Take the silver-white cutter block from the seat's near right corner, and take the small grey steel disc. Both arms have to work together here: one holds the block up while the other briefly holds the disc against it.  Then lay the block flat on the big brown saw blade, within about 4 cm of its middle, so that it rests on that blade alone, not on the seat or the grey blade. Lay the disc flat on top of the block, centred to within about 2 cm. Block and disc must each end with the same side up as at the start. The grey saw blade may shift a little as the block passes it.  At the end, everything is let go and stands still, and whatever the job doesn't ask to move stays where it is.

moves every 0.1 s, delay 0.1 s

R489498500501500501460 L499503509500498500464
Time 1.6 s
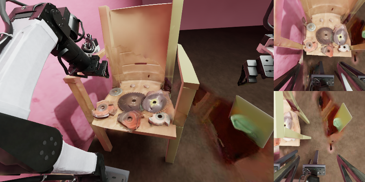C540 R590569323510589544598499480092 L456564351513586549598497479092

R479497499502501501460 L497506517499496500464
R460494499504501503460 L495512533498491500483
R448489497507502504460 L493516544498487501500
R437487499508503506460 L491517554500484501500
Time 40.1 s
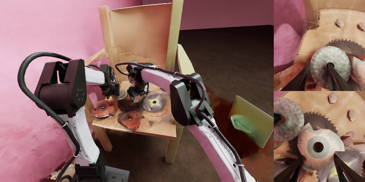C540 R490627384484590540588495547075 L454625394502582557600499498046

R493498497
R493498498
R493498498 L487501503
R493498498 L473501505
R492503502 L463501509
R492508507 L455501514
R493516510 L461500517500500504490
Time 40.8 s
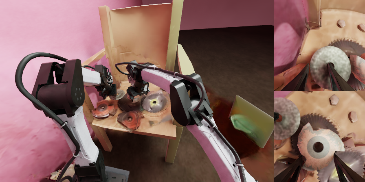C540 R489627385481590540588497548075 L448625395505582557600495498046

R494522509 L471503515500500504490
R497525505 L481505510499500504490
R498525502 L485505507499500504490
R498520500 L486504507499499504490
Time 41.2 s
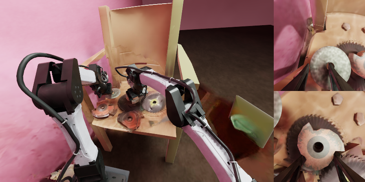C540 R487634388481590539587497549075 L443624397506582558600495496046

R499515499 L486504507499498504490
R501516495 L486504507499498504490
R504522491496500498490 L486505506499498504490
R505524488495500497490 L486505506499498504490
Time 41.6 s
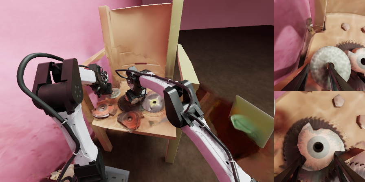C540 R485637390479588542587497549075 L443624397507581558600495496046

R506523488495500496490 L486505506498497504490
R508527485493500495490 L485505506499497504490
R510533482491500494490 L485505506499497504490
R512542480489501493490 L485505506499497504490
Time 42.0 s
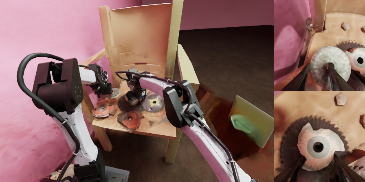C540 R485639391478588543587497550075 L443624397507582557600495495046

R513550477487501492490 L485505506499497504490
R513549477487501493490 L485505506499497504490
R513548477487502493490 L485505506499497504490
R513549477487502493490 L485505506499497504490
R513548477487502493490 L487504505499498504490
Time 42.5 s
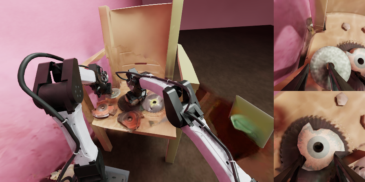C540 R485639391478588543586497551075 L442625398506582557600495496046

R513549477487502493490 L491502503499498503490
R513548477487502493490 L495500502
R513548477487502493490 L496500501
R513548477487502493490 L497501500
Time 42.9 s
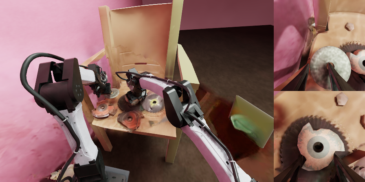C540 R485639391478588543586497551075 L440625399504582557600497497046

R513548477487502493490 L497501500
R513549477487502493490 L497501500
R513546478488502493490 L497501500
R512545479488502493490 L497501500
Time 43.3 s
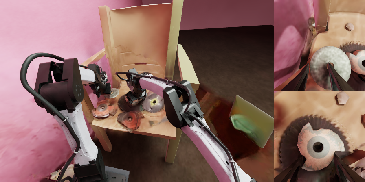C540 R485639390479588542586497551075 L440625399504582557600497497046

R513545479488502493490 L497501500
R512544479488502493490 L497501500
R512544479488502493490 L497501500
R512544479488502493490 L498501500
R512544479488502493490 L498501500
R512544479488502493490
R512543481489502494490
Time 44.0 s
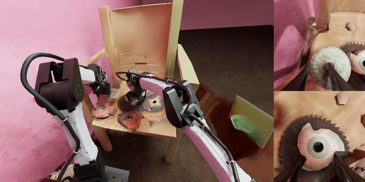C540 R485639390479588542586497551075 L440625399503582557600498498046

R512543481489502494490
R512543480489502493490
R512543480489502493490
R512543480489502493490
R513544480489502493490
R513543480489502494514
R513543480488502494511
R512543480488502493509
R515543482489502493500
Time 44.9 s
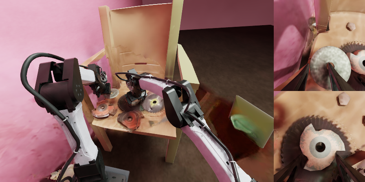C540 R484639390478588543586497551086 L440625399503582557600498498046

R515542482489502493500
R515543482488502493500
R509507493496502497500
R502470505504502502500
R500457507506502503500
R500447508508502505500
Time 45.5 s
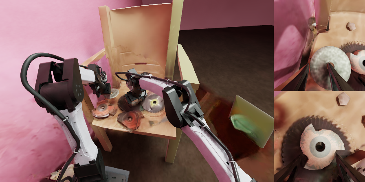C540 R484639390478588543586497551086 L440625399503582557600498498046

R502435504508502504500
R507429497507501503500
R517429482506501503500 L513497498501500501490
R525432468506501502500 L525495495
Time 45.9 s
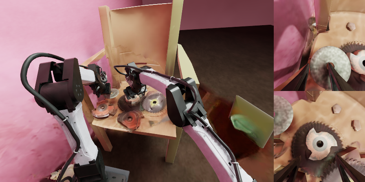C540 R484627389476586545587498550086 L440625399503582557600498498046

R535446454504501501500 L542494493502501501490
R539461448 L557494491502502499490
R542479444 L562488492502502498490
R543489443 L560482496504501498490
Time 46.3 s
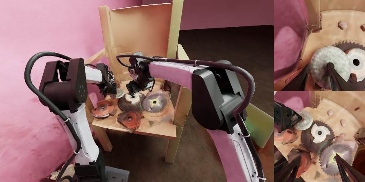C540 R493609375474583549587498550086 L452626399504583556600500493046

R540493449 L554492496502501499490
R536493455 L549502497501501499490
R528495467 L535515493499501499490
R522498475 L524529489497501499490
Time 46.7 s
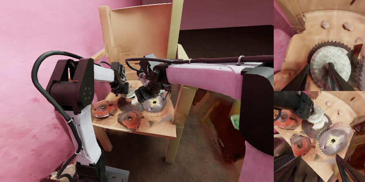C540 R504606358474583549587498549086 L470626397507582556599500487046

R514501486 L512532489497499500490
R509502492 L506533485496499500490
R507502496 L504528486496499500490
R507502496 L504524488497499500490
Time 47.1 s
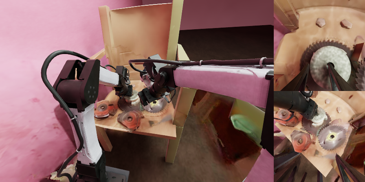C540 R507605354474583550587498549086 L473632397508582556599500487046

R507502496 L503525485495499500490
R507502496 L503529481493499501490
R506501496 L503525482493499500490
R506501496 L503519484495499500490
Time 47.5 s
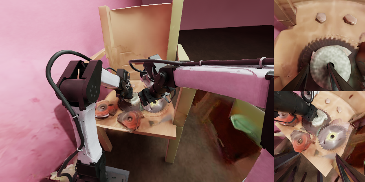C540 R507605354475583549587498549086 L473635397507583555599500487046

R505500497 L504519485495499500490
R505500498 L504519484495499500490
R505499498 L503519484495499500490
R505500498 L503519484495499500490
R504500498 L504519484495499500490
R504500497 L504519484495499500490
R504499497 L504519484495499500490
R504499497 L504519484495500500490
R504499498 L504519484495500500490
R504500498 L503518485495500500490
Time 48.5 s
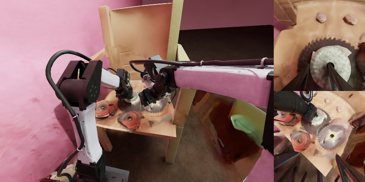C540 R507606354475583549587498548086 L473636397507583555599500487046

R504499498 L503518485495500500490
R504500497 L504518485495500500490
R504500498 L503518485495500500490
R504500497 L504518485495500500490
R504499498 L504518485495500500490
R504499498 L503518485495500501490
R504500498 L503518485495500501490
R504500498 L504518485495500500490
R504499498 L503518485495500500490
R504499498 L503518485495500501490
R504500498 L504518485495500501490
R504500498 L504518485494500500490
R504499498 L503518485495500500490
R504499498 L504518485495500500514
R504499498 L504518485495500500510
R504499498 L504518484494500500506
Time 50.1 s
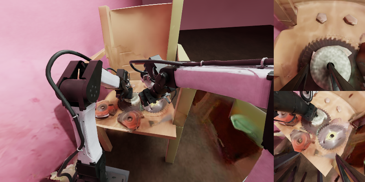C540 R507606354475583549587498548086 L473636397507583556599500488053

R504500498 L505518484494501500500
R503500498 L505518484494501500500
R502500498 L505518484494501500500
R502501498 L508496496500501499500
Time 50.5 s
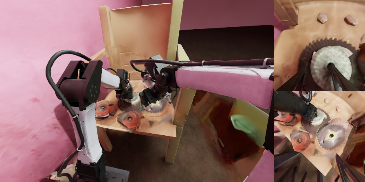C540 R508605353475583550588498548086 L473636397506583556599500489056

R502501498 L510474508506501497500
L511463512509501497500
L511451516512501496500
L509441510511501496500
L507435503508501497500
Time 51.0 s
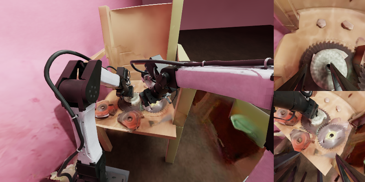C540 R508605353475583550588498548086 L474631399507580559599500488056

L505435493507501497500
L504437488507501497500
L502446483506501497500
L502454483506501498500
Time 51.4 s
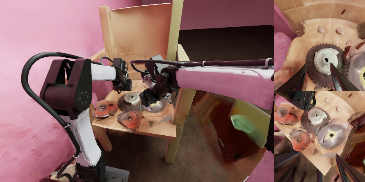C540 R508605353475583550587497549086 L473616395507579561599500488056

L503464485505501498500
L503474486503501498500
L504484489
L504489492
